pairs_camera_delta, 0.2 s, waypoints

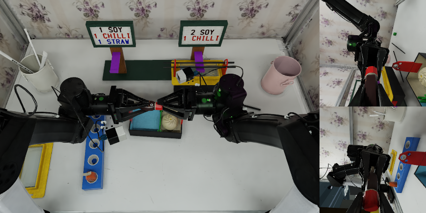R 7 -7 618, -100 -1 3, 2 39 92, 23. L -44 -1 616, 100 2 -3, 1 59 80, 18. Camera 717, 0 -49 -87

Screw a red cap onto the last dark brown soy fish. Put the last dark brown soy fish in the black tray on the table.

R: position x=-3 y=+0 z=-3 rotation rx=-4.9 ry=-1.2 rz=-1.0 grip=-6 | L: position x=+0 y=-4 z=+2 rotation rx=+5.6 ry=-0.5 rz=-1.9 grip=-6
